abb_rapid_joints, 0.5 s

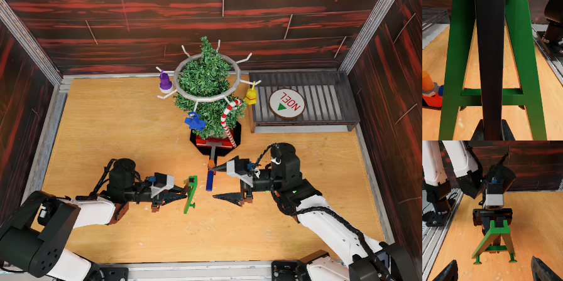R joints 25 72 31 17 -65 -23, 222 -56 210, 3 98 -18, 100 -3 1, 70. L joints -22 96 24 42 63 25, 226 45 104, 1 -97 -24, -100 -2 5, 12. Camera -20 -46 924, 46 0 -89, -2 -100 -2
T_ROB_R: MoveAbsJ [25.4,72.4,31.3,16.6,-65.1,-23.0], vmax, fine, tool0;
T_ROB_R: g_MoveTo 70.1;
T_ROB_L: MoveAbsJ [-22.2,95.8,23.8,41.9,62.9,24.9], vmax, fine, tool0;
T_ROB_L: g_MoveTo 11.8;

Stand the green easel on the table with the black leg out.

T_ROB_R: MoveAbsJ [25.5,72.9,31.3,16.6,-65.4,-23.0], vmax, fine, tool0;
T_ROB_R: g_MoveTo 71.4;
T_ROB_L: MoveAbsJ [-22.7,95.9,24.4,45.3,64.3,24.3], vmax, fine, tool0;
T_ROB_L: g_MoveTo 0.0;
